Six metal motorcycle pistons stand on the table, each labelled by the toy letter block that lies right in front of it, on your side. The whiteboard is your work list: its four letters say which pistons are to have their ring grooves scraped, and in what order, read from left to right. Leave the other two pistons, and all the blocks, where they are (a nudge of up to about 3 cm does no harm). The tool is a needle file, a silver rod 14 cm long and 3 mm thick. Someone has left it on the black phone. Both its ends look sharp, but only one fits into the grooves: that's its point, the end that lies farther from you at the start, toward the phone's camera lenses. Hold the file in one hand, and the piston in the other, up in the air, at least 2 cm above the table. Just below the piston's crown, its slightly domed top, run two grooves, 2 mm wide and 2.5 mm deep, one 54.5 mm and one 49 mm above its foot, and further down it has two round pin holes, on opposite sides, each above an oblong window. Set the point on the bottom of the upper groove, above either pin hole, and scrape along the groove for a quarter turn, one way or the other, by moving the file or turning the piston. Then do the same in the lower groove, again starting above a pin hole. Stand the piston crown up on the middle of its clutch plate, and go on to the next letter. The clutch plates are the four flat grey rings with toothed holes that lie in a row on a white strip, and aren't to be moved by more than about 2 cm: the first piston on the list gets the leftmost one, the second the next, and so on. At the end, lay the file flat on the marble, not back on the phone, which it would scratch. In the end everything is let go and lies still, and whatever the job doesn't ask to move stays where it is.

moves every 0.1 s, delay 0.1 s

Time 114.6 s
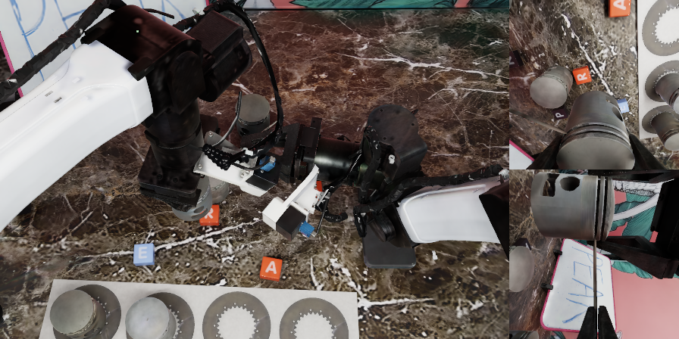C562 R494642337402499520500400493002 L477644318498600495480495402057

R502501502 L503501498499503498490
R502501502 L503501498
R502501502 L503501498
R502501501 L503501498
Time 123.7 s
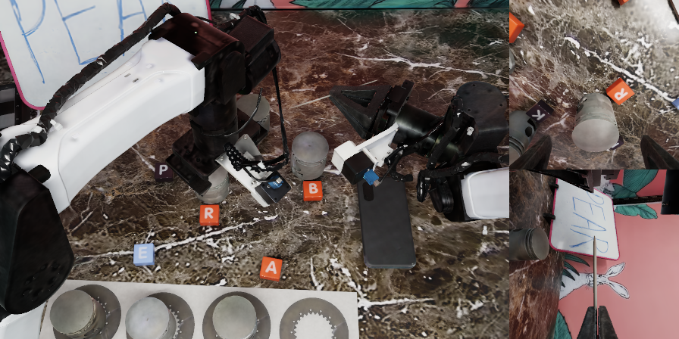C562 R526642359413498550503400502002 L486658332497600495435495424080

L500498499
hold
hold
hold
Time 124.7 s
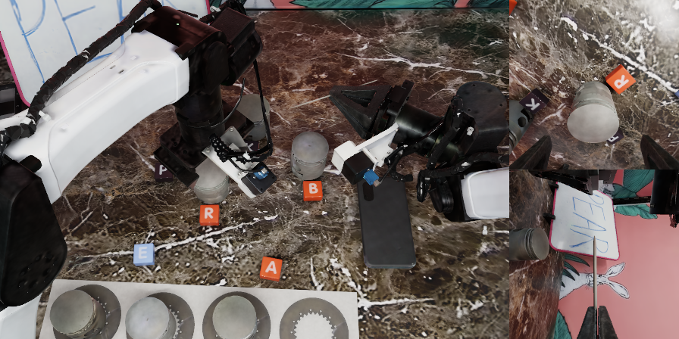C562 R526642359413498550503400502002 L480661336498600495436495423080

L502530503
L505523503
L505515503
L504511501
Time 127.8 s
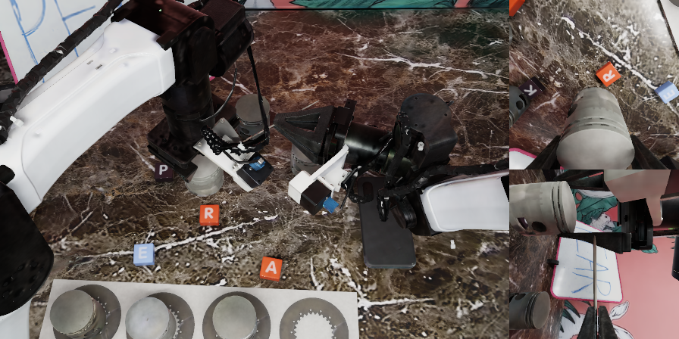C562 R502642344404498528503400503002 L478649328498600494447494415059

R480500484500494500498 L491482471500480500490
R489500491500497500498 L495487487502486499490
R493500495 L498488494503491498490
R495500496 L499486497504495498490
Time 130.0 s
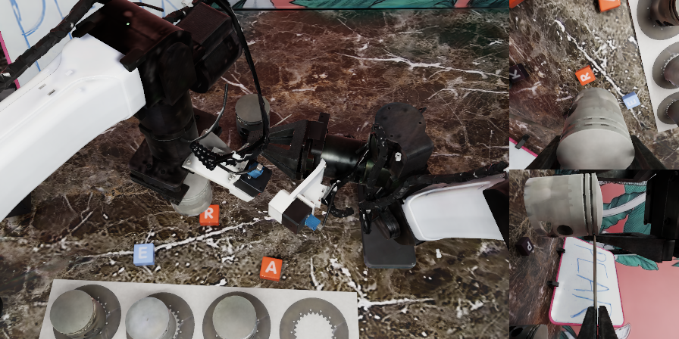C562 R495642338402498521502400501002 L476644321500600495462495407059

R494500495504498499498
R498500498506499499498
R498500499506499499498
R498500499504499499498
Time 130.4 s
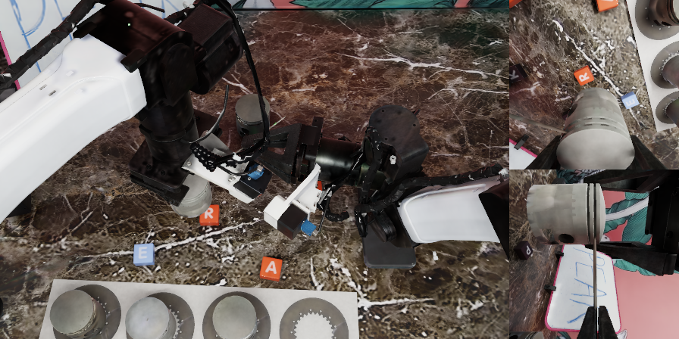C562 R494642337402498520501400496002 L476644320499600495462495407059

R498501499497499501498
R498501499490499502498
R498501499490499502498
R499501499493499501498
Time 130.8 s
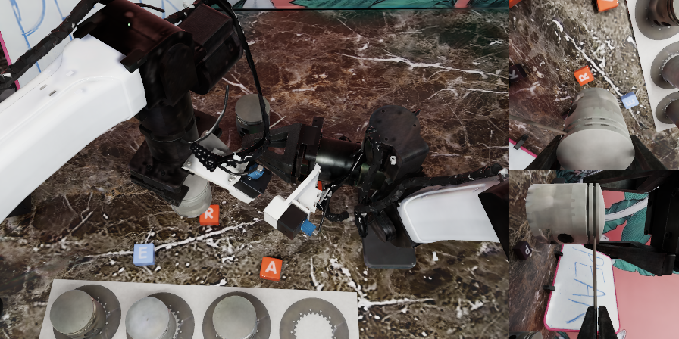C562 R494642337402498520502400500002 L476644320499600495463495407059

R500500500498500501498
R501499501502500500498
hold
hold
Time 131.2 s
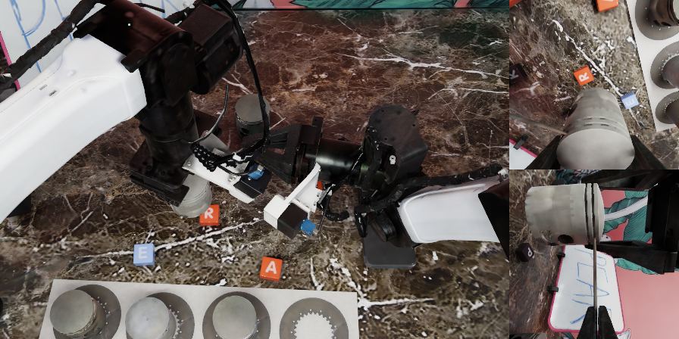C562 R494642337402498520502400501002 L476644320499600495463495407059

hold
hold
hold
R499499500
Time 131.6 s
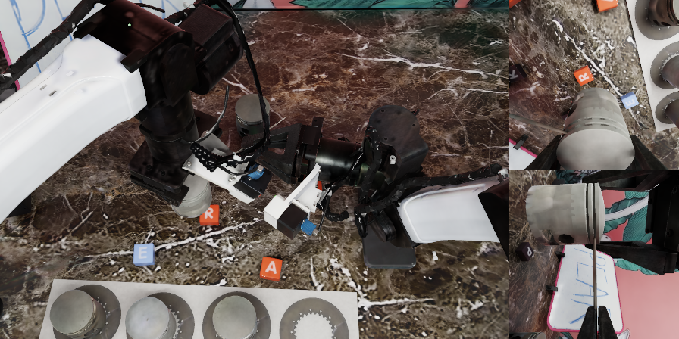C562 R494642337402498520502400500002 L476644320499600495463495407059

R498499498
R498499498500499500498 L501500501500489500490
R498499499 L500500501500478500490
R498500499 L500501501500461500490
R498500499 L500501502500448500490
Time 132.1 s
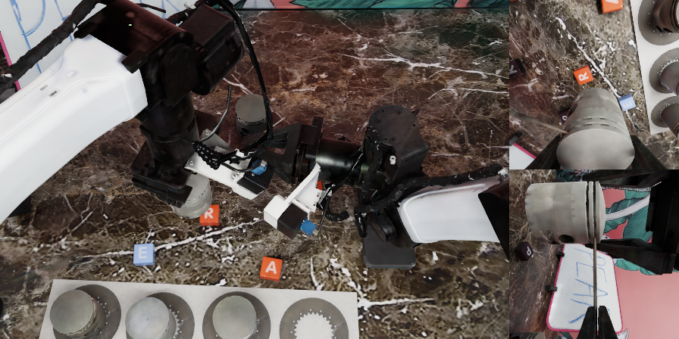C562 R494642337402498520502400499002 L476644320499600494477494403059

R498500498 L500501502500439500490
R498500498 L499501502500434500490
R498500497 L499501503500431500490
R498500498 L499501503500430500490
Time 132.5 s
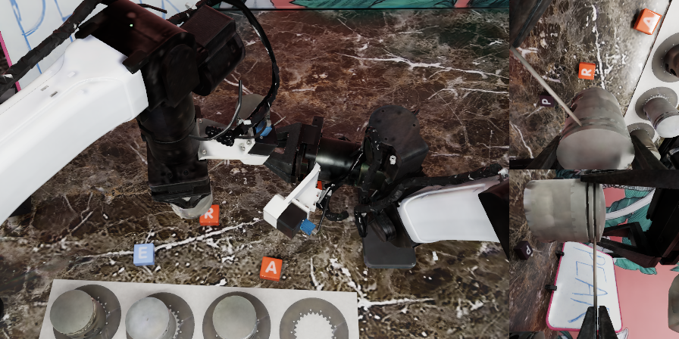C562 R494642338402498521502400499002 L477643319502600495535495407059

R498500497 L499501503500430500490
R498500498 L499501503500430500490
R499501498 L499501504501437501490
R499500498 L499501505501444501490
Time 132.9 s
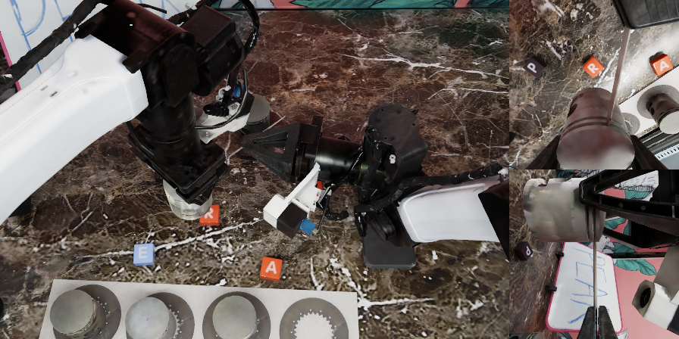C562 R494642338402498520502400499002 L478643319503600496585495447059

R500500499 L499501505501462501490
R501500501499501500498 L499502506502477501490
L499502506502488500490
L499502506502493500490
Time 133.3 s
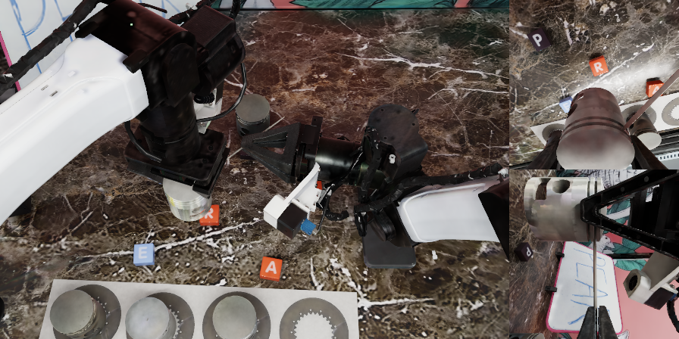C562 R494642337402498520502400499002 L478643319503600497596496474059

L498502507502496500490
L498502507502497501490
L498502507502498501490
L499502506
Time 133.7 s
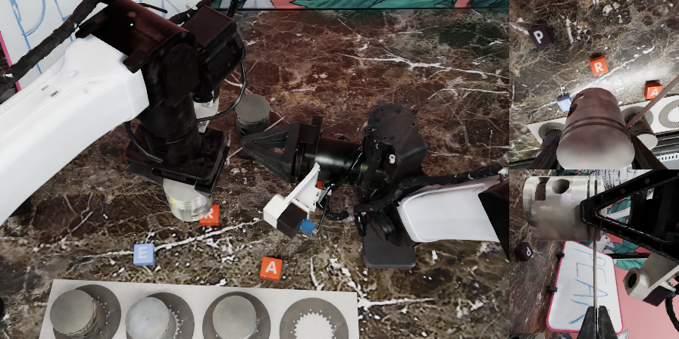C562 R494642337402498520502400500002 L478643319503600497597496477059

L500501505
L500501504
L500501504
L500501503
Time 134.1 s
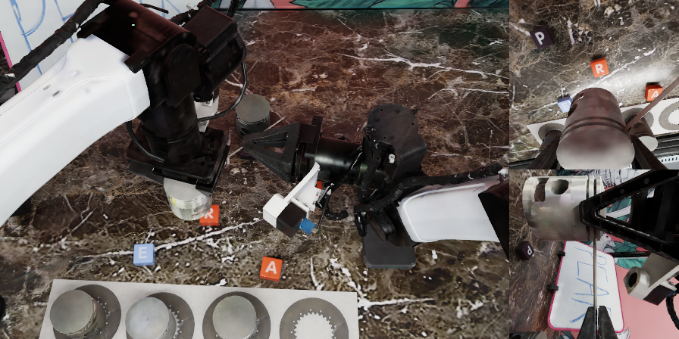C562 R494642338402499521501400500002 L478644320503600498597496477059

L500500502
L501500502
R501499498
R501499499
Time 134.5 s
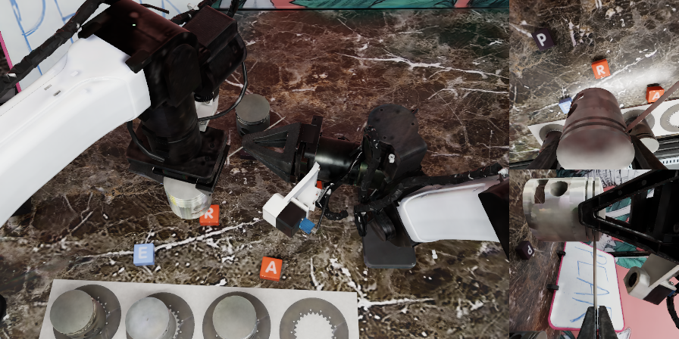C562 R494642338402499521501400501002 L478644320503600498597497477059

R508499505501501501498
R514499512501504501498
R513499510501503501498
R509500508 L497500496
R506501506506502499498 L495501492497514502490
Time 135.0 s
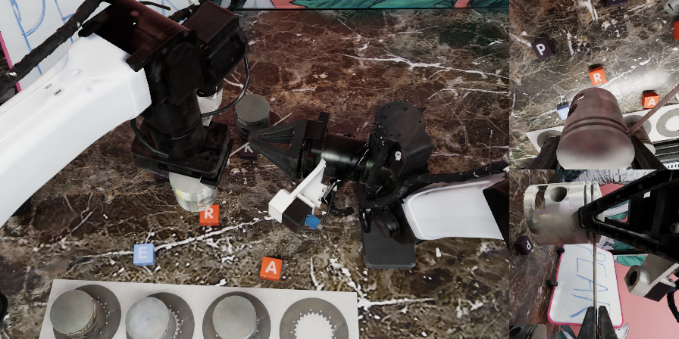C562 R496642339402498522502400500002 L480644323505600502597495477059

R505501506511502497498 L494501491497528502490
R505501506511503497498 L494501492497549503490
R505502507508504498498 L494501492497565503490
R506503508505504498498 L495501492498576503490
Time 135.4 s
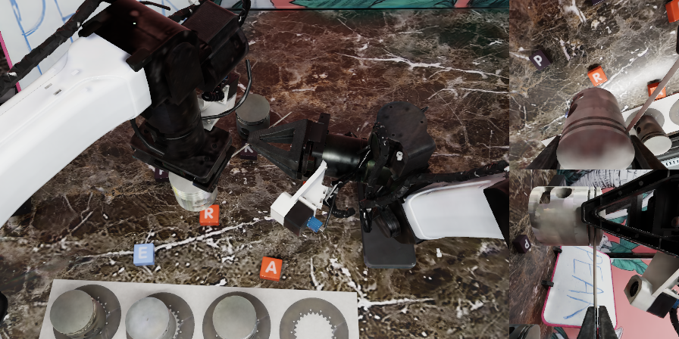C562 R496641339402497520501400493002 L480644322504600500583497445059

R506503509503505498498 L495501492497581502490
R506504509502505499498 L495501492497584503490
R506504510501505499498 L496501491497585502490
R503504507500504499498 L496501491497576502490
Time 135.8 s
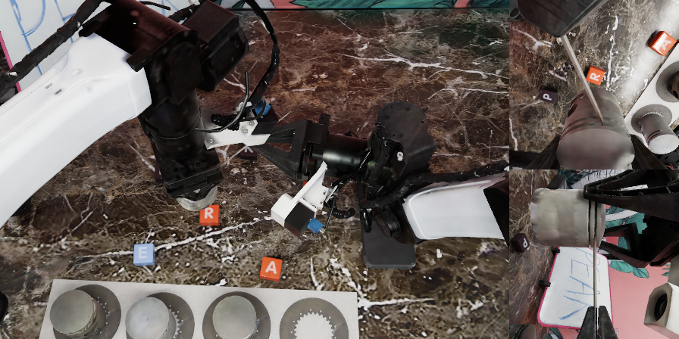C562 R496641339402497519501400490002 L479644322502600498521498402059

R501504504500503499498 L496500491497567502490
R499504502 L496500491497546502490
R498504500498501499498 L496500490496529501490
R499505501 L496500490496515501490
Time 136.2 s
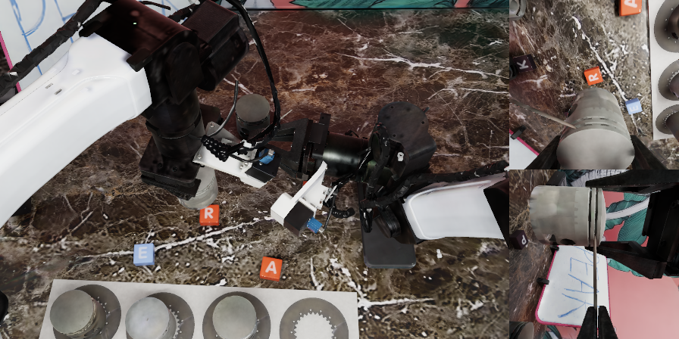C562 R496640339402497520501401489002 L478644323500600498470499405059

R499505501 L496500489496508501490
R499505501 L496500489496505501490
R499505501 L496500489496503501490
R499505501 L496500489496502501490
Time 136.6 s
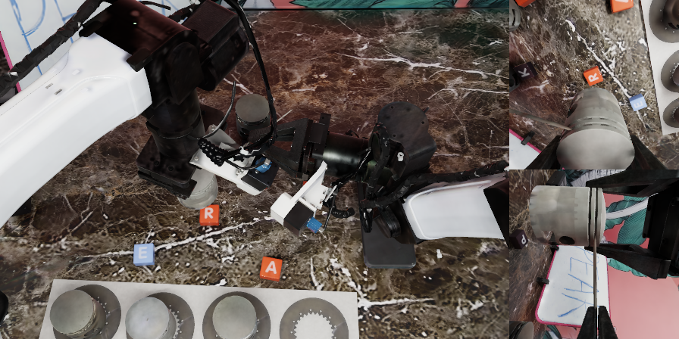C562 R496640339402497521501401489002 L478644323500600499464499407059

R499505501 L496500489496501501490
R499504501 L496500491496500501490
R499502500 L497499494
L498498497
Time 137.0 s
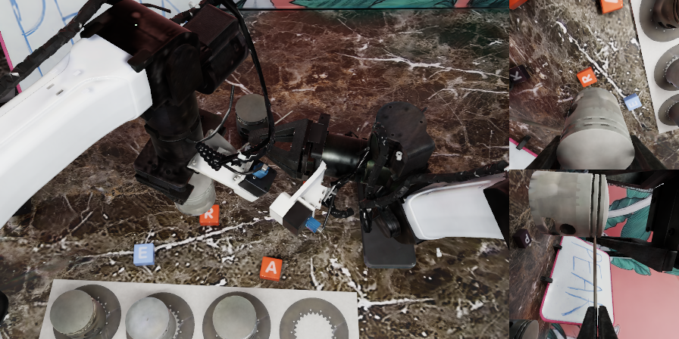C562 R496642340402499522499400491002 L477644320499600494463494407059

L499498499
hold
hold
hold
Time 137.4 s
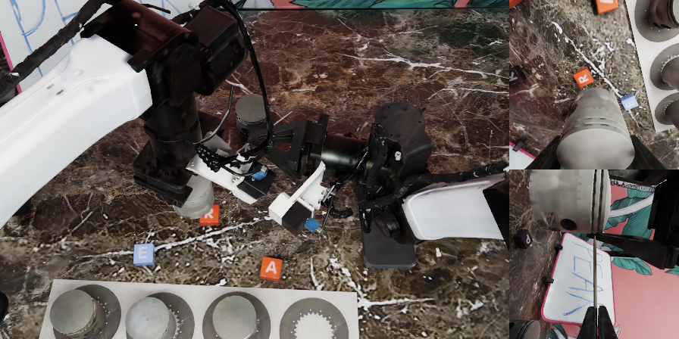C562 R496642340402499522499400492002 L477644320498600494463493407059

hold
hold
hold
hold
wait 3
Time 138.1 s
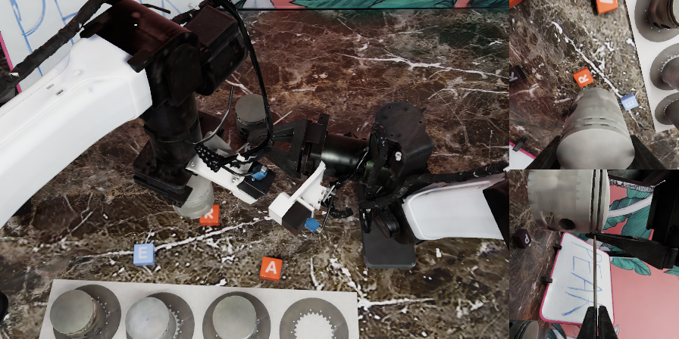C562 R496641340402498522500400491002 L477644320499600494463494407059

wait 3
R497501498503499499498
R495501495505498499498 L499500502
R492501493505498499498
R492501492503497499498
R494501495505498499498
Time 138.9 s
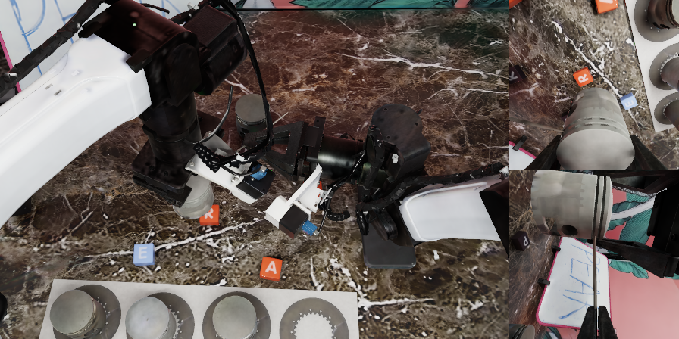C562 R494641338402498520499401487002 L476644320498600493463493407059

R496501496506498498498 L501500503
R497501497506499498498 L502500504
R497501497504499499498 L502500504
R498501497497499500498 L501500502
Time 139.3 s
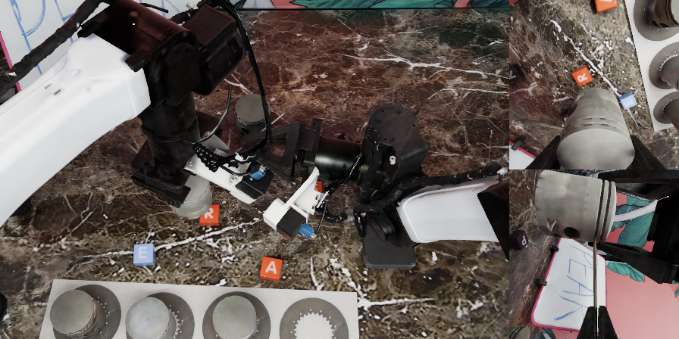C562 R494641338402498520499402483002 L476644320498600493463493407059

R498502497490499501498 L502500502
R498502497490499501498 L501500502
R498501497492498501498
R499500498498499500498
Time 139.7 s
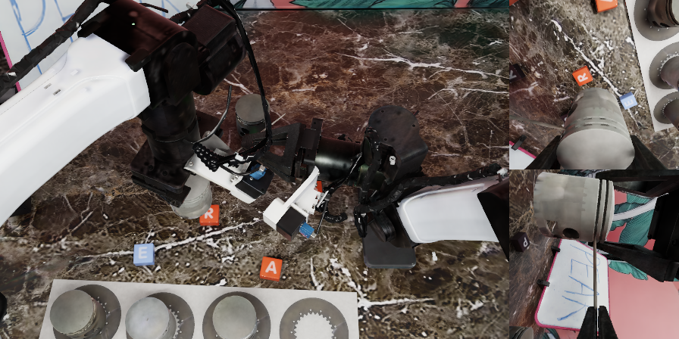C562 R494642338402498521499401488002 L476644320498600494463493407059

R500499499502499499498
hold
hold
hold
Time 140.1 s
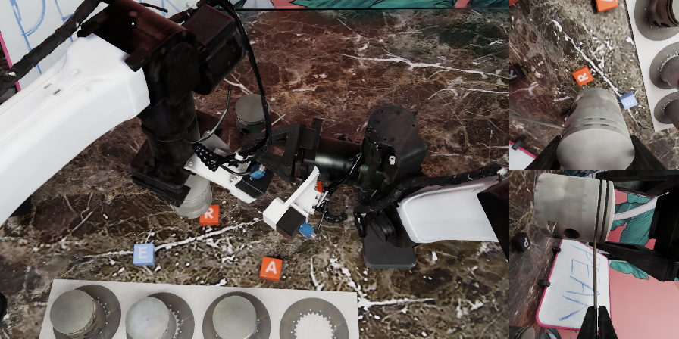C562 R494642338402498521499401487002 L476644320498600494463493407059

hold
R499500498
R498500497499498500498
R498500497 L501500500500490499490
R498500497 L501500500501479499490
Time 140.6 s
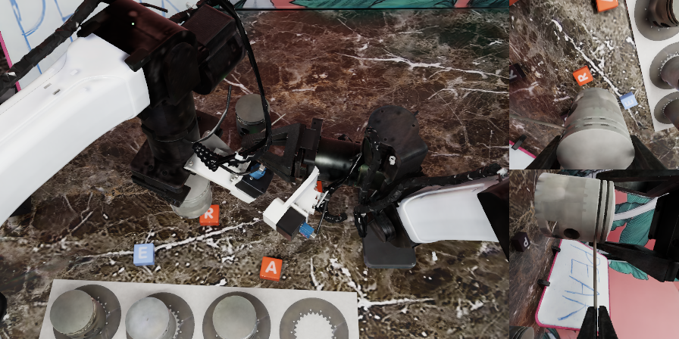C562 R494642338402498521499401487002 L476644320498600494464493407059

R498500497 L501500500501463500490
R498500497 L501500500501452500490
R498500497 L501500500501444500490
R498499498 L501500500501440499490
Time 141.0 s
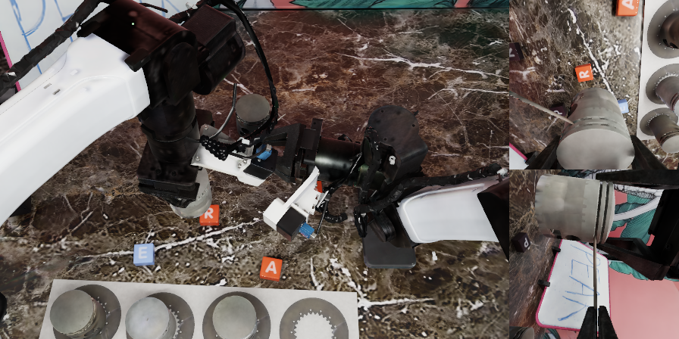C562 R494642338402499520499401487002 L476644320499600494501494400059

R498499498 L501500501501438499490
R498499498 L502500501501437499490
R499499499 L502500501501436499490
L502500501501436499490
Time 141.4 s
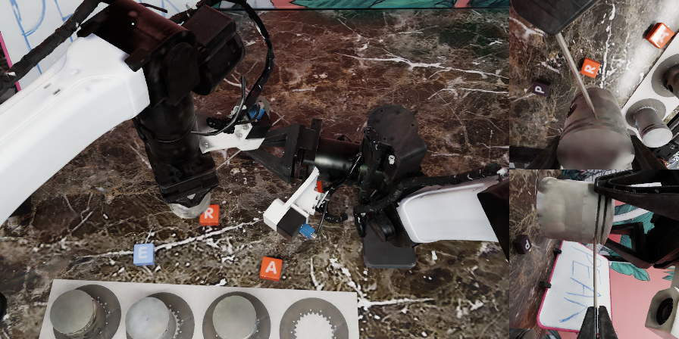C562 R494642338402499519499401488002 L477644320501600495556495417059

L502500501501435499490
L502500501501435499490
L502500502501442499490
L503500502501450499490
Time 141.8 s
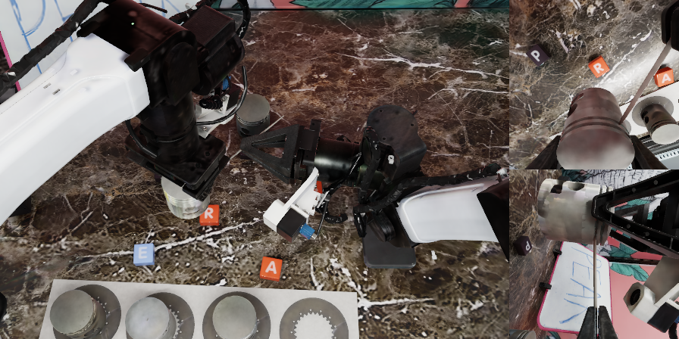C562 R493642337402499519499401488002 L477644320502600497593497463059

R501498502 L503500502502466499490
R502499503 L503500502502479499490
R502498503 L503500502502488499490
R502499503 L503500502501493499490
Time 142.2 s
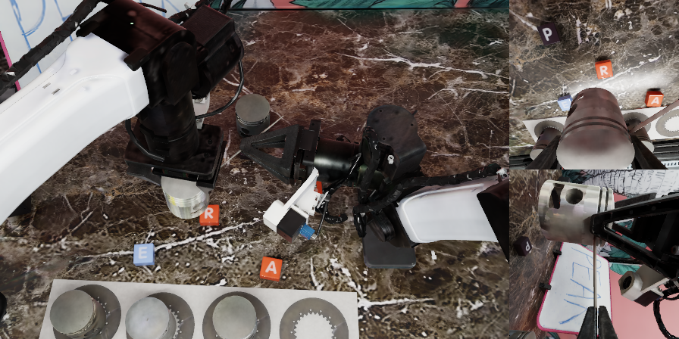C562 R493642337402499518499401488002 L478644321502600498599498488059

R502499503 L503500501501496499490
R502499503 L503500501501497499490
R502499503 L503500501
R502498503 L502500502
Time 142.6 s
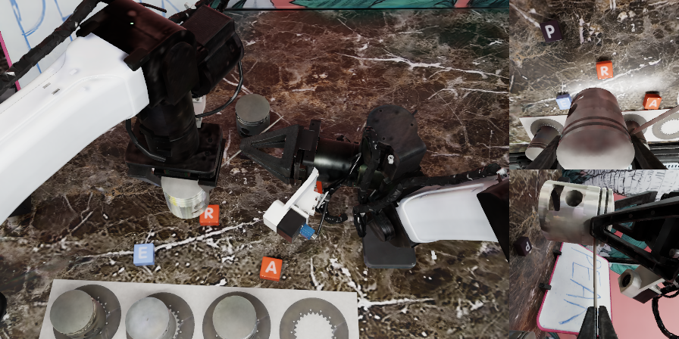C562 R493642337402499518499401488002 L478644321502600498600498492059

R502498503 L502500502
R502499502 L502500501
R501499502
hold
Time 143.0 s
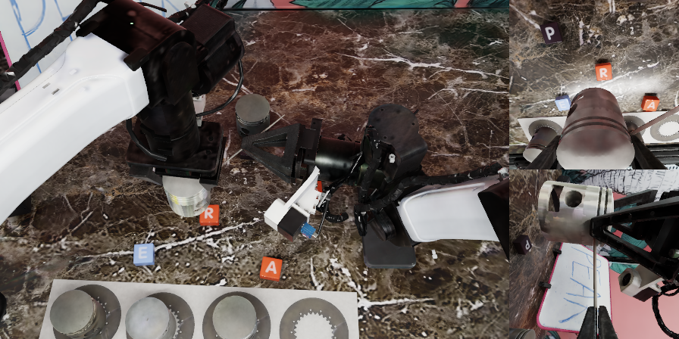C562 R494642338402499519499401488002 L478644321503600499600497493059

hold
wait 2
R507500507500503500498
R514500513500506500498
R513500512500505500498
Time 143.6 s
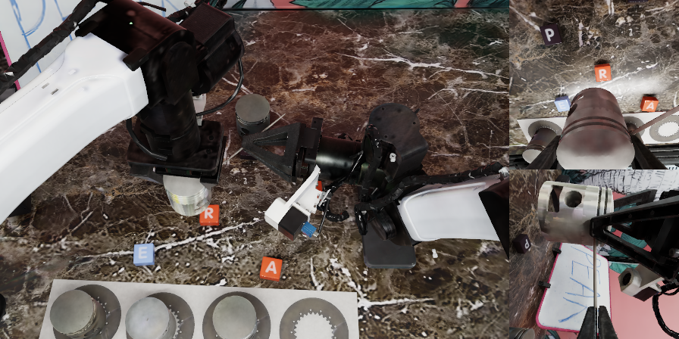C562 R495642338402499519499401488002 L479644322504600501600496493059

R509500509500504500498 L498501497
R506501506493504502498 L495501495498516503490
R505501505487503503498 L494501494498531503490
R505501505488503503498 L494501495499553503490
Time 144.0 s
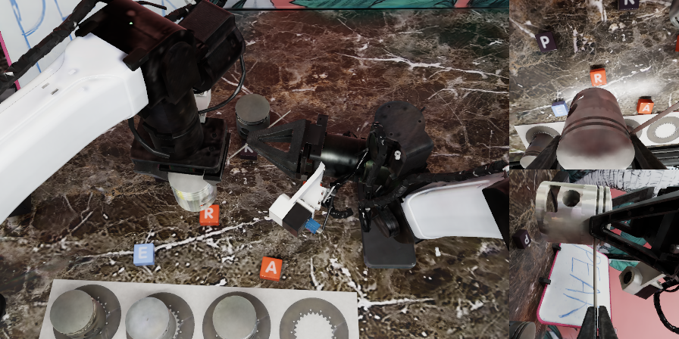C562 R496642339402498520500400491002 L480643323506600502598494483059

R505500506491503502498 L494502495499570504490
R505500506495504502498 L495503495499582504490
R505500506497504501498 L495503495498587504490
R505499506498504501498 L495503495498590504490
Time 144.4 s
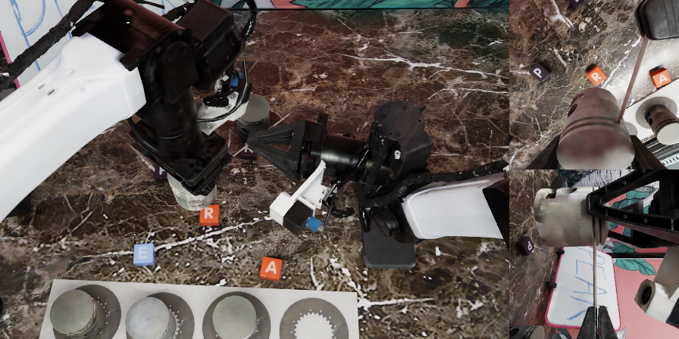C562 R496642339402499520501400498002 L479643322506600499565496424059

R505499506499504501498 L495503495498592504490
R503499504499503501498 L495503495498583504490
R501499502 L495503495498573504490
R499499500 L495504494498550504490
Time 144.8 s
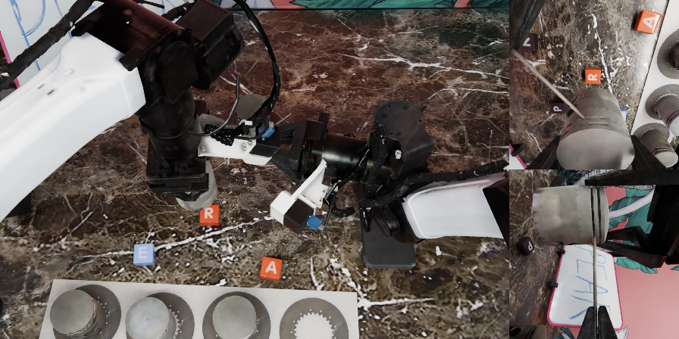C562 R496642339402499521501400500002 L478643322503600498491498400059

R497499498501500500498 L495504494497530504490
R498499498 L495504494497516503490
L494504494497509503490
L494504494497505503490
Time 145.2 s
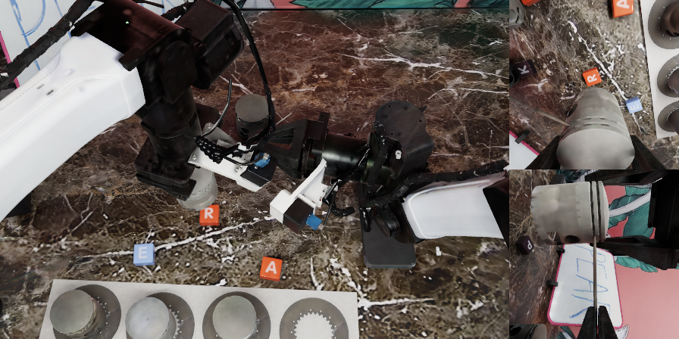C562 R496642339402498521502400500002 L478643322502600498468499405059

L495504494496503503490
L495504494496502503490
L495504495497501503490
L496504496497500503490
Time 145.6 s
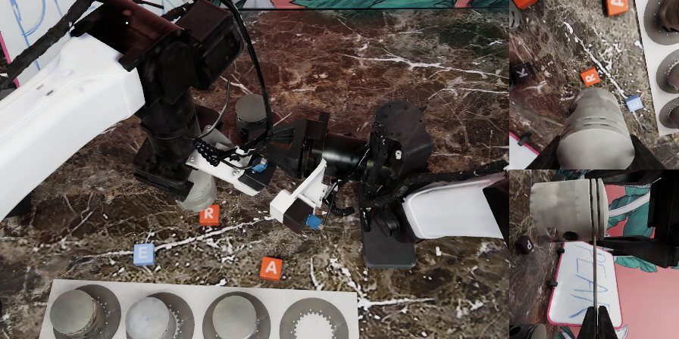C562 R496642339402498521502400499002 L477643321501600496465497406059

L498503498
hold
L500502502
L501502503
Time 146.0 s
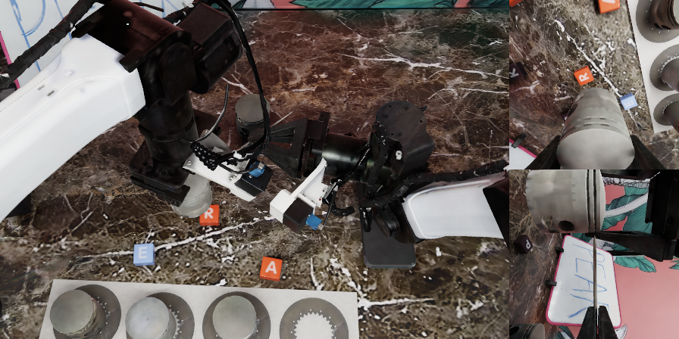C562 R496642340402498522502400499002 L476643320499600494465495406059

R499501499 L501502503
L501501502
L501500502
L501498502
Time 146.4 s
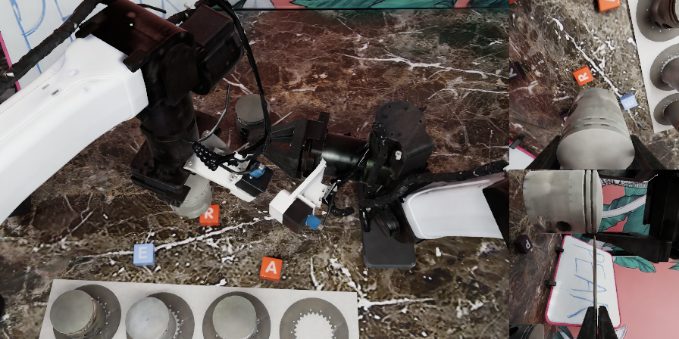C562 R496642339402498521502400498002 L476644320499600494465494406059

L501498502
L501498502
hold
hold
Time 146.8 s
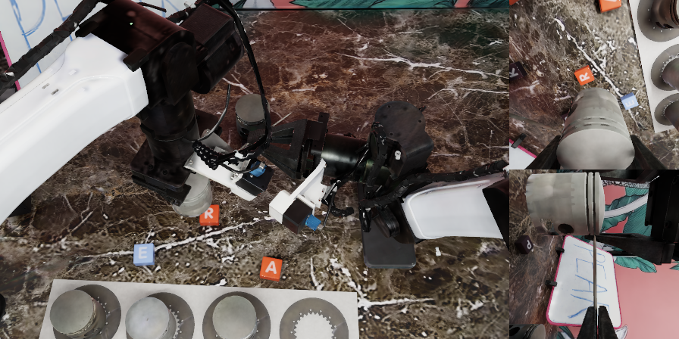C562 R496642339402498521501400499002 L476644321499600494465494406059

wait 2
R497500497
R495500495500499500498
R493500493500498500498
R493500492500498500498
R496500494497498501498
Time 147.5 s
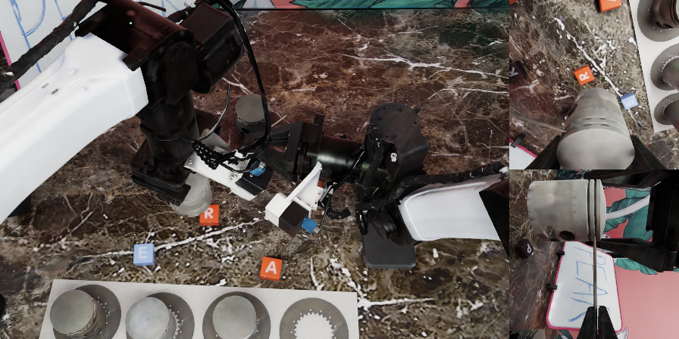C562 R494642338402498520501400499002 L476644320498600494466494406059

R497500495495498502498 L502500501
R498499496495499502498 L504500502
R499499497496499501498 L503500501
R500499498503499500498 L503500501
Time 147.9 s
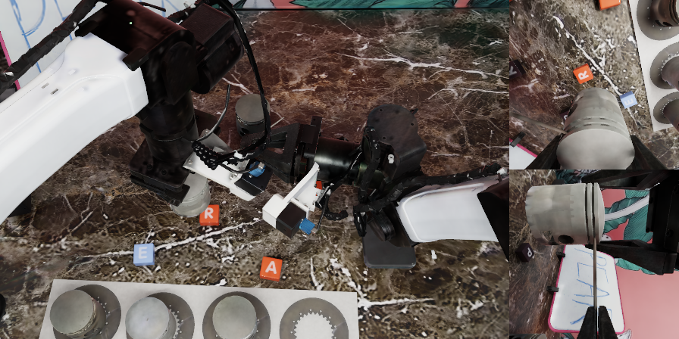C562 R494642338402498520502400502002 L476644320498600494466494406059

R499499498509499499498 L502500501
R499499498508499499498 L502500501
R499499498506499499498 L502500501
R501500499501499500498 L502500500
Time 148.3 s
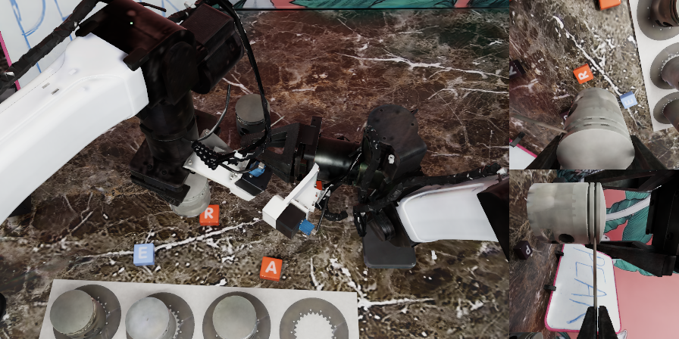C562 R494642338402498520501400496002 L476644320498600494466494406059

R502501500497500501498
R502500500497500501498
hold
hold
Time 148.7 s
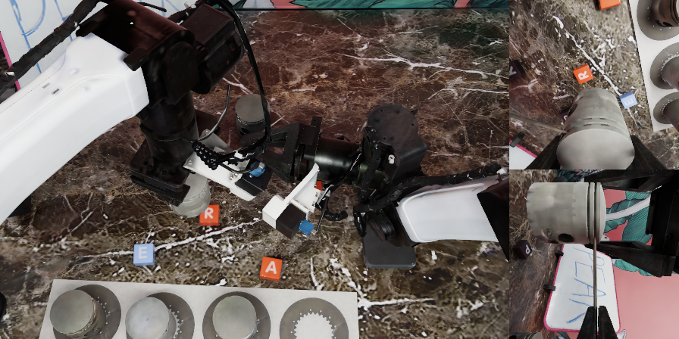C562 R494642338402498520501400497002 L476644320498600494466494406059

hold
hold
R500500498
R499500497499499500498
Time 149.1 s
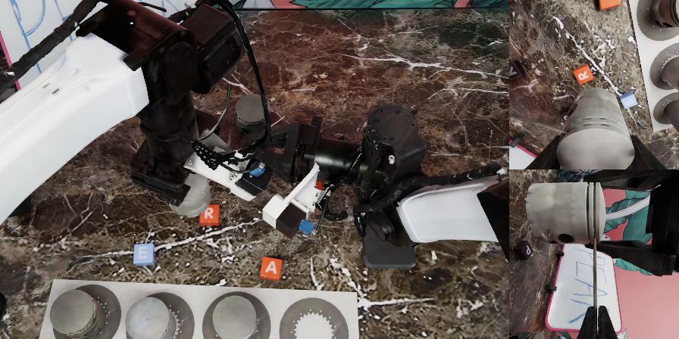C562 R494642338402498521502400499002 L476644320498600494466494406059

R498499497 L501500500500488499490
R498499498 L501500500500476499490
R498499497 L500500500500458500490
R498499497 L500500500501445500490
